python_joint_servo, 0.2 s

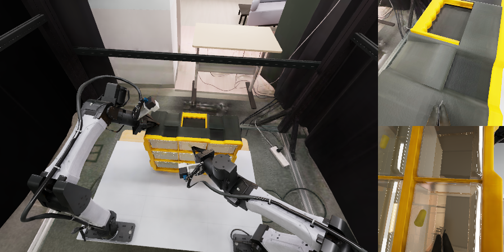R joints 52 69 43 13 14 -85, 283 -18 262, 77 60 -21, 19 10 98, 0. L joints -7 91 100 -66 47 48, 346 146 327, 30 -77 -57, -94 -35 -1, 0. Camera -86 -14 859, 63 4 -77, 9 -100 2
right.servo_j([0.900, 1.203, 0.751, 0.227, 0.239, -1.476])
right.gripper.move(0.000)
left.servo_j([-0.116, 1.585, 1.748, -1.144, 0.820, 0.840])
left.gripper.move(0.000)

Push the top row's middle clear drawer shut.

right.servo_j([1.030, 1.103, 0.776, 0.077, 0.378, -1.428])
right.gripper.move(0.015)
left.servo_j([-0.115, 1.607, 1.754, -1.159, 0.796, 0.849])
